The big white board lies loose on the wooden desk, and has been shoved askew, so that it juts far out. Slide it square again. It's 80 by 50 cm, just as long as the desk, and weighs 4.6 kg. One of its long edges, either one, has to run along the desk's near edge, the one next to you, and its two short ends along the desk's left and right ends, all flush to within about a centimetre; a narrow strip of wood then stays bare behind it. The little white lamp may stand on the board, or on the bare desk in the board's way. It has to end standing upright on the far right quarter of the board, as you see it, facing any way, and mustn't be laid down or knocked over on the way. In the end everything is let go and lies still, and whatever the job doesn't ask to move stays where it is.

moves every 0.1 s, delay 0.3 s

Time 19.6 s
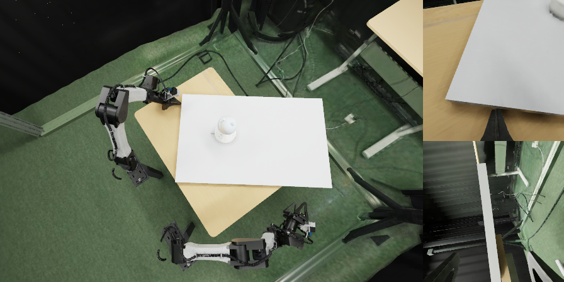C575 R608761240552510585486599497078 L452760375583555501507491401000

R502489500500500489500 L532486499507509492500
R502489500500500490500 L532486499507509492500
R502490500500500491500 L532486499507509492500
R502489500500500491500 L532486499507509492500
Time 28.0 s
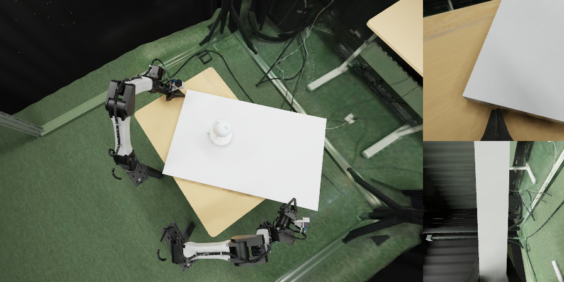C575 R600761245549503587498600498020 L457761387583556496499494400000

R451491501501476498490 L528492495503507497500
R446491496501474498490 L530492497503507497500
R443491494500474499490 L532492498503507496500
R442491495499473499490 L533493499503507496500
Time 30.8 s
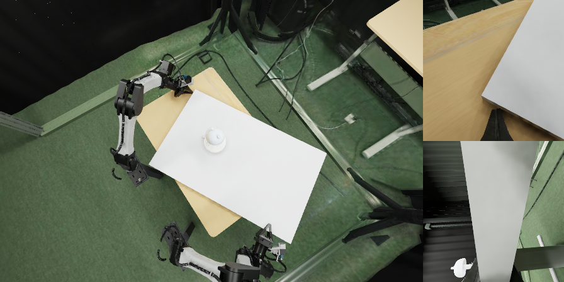C575 R565761214544509589495600492021 L469761393581558493496493400000

R500500500 L500500500
R501501502 L502500499
L503500499
R501495501500498499490 L500500484502502499500
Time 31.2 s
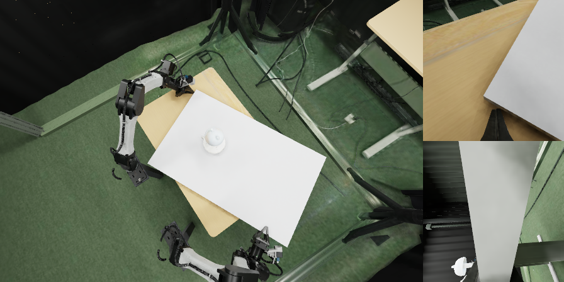C575 R562761212545509589495600493021 L470761393581559493496493400000

R501489501501497497490 L497500470504503498500
R501487501501497496490 L496500467504503498500
R499488500501496497490 L506499474502504498500
R498489500501496498490 L516497480500506496500
R496490497501497498490 L520496480499507496500
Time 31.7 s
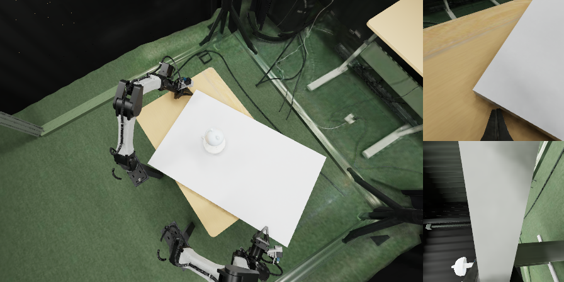C575 R562761212545509589495600493021 L468761388581558493496494400000

R494490495501498499490 L523496478498507496500
R490491492 L527496478498507496500
R486491491501499500490 L530496477498507496500
R479491488 L535496475498508496500
R473491485502499501490 L539496474498508496500
R470490483 L542496473498509497500
R469490484503499500490 L542496474499509496500
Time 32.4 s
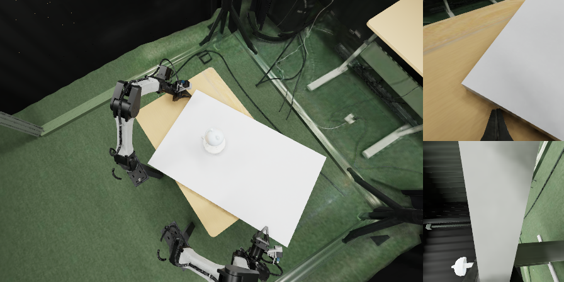C575 R562761212545509589495600493021 L467761386582557494496495400000

R468491487503498501490 L541496475498508496500
R468490489503498501490 L540496476498508497500
R466491491503498501490 L540496477498508496500
R465491493504497501490 L540497478499508496500
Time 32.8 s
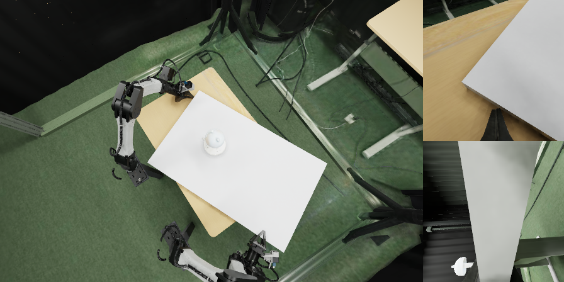C575 R558761206549509587495600493021 L471761385581558493495495400000

R465491494504497502490 L540497479499508496500
R464491496504497502490 L540497480499508496500
R463490498504497503490 L539497480499508496500
R462490499505497502490 L539498481499508496500
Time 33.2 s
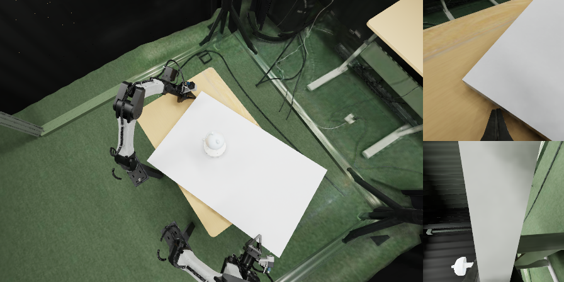C575 R553761202552509585494600493021 L474761384581558493495495400000

R461490501505497502490 L538498481499507496500
R462489503506496502490 L538498481499508496500
R466489506506495502490 L536498481499508495500
R468489508506495502490 L535498482498508495500
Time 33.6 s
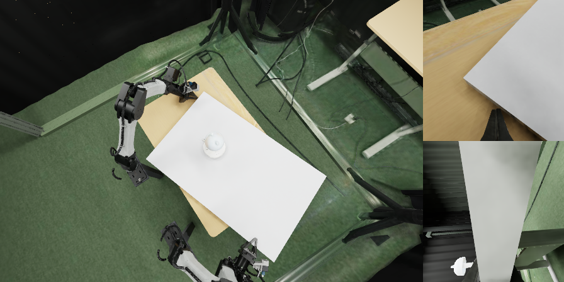C575 R548761198556510582494599492022 L476761384580559493495495400000

R469489509507494502490 L534499482498508495500
R469489509507495502490 L534499482499508496500
R468489510507494502490 L534499481499508496500
R470489511507494502490 L532499481499508496500
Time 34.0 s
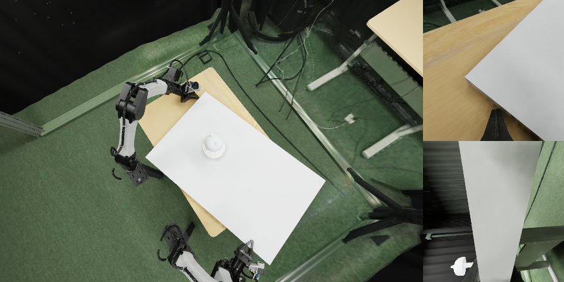C575 R544761196558510581493599492022 L478761384580559493495495400000

R470489512508493502490 L532499481499508496500
R470488512508494502490 L532499481499508496500
R470488512508494502490 L532499481499507496500
R471489514508493503490 L531499481499507496500
